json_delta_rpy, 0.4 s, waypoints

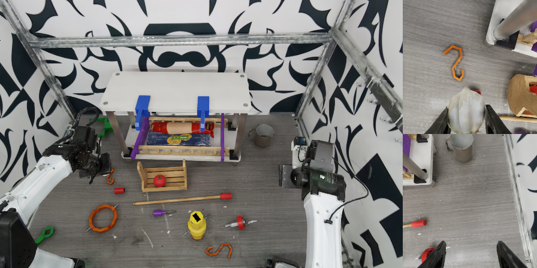R 270 -365 224, 58 -6 -81, -9 -100 1, 62. L 347 273 136, 39 0 -92, 20 -98 8, 39. Camera -110 -83 889, 63 0 -77, -1 -100 -1

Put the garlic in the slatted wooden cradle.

{"right": {"grip": 0.67}, "left": {"position": {"x": -68.3, "y": -109.3, "z": 17.7}, "rotation": {"roll": 0.0, "pitch": -1.2, "yaw": -13.0}, "grip": 0.37}}
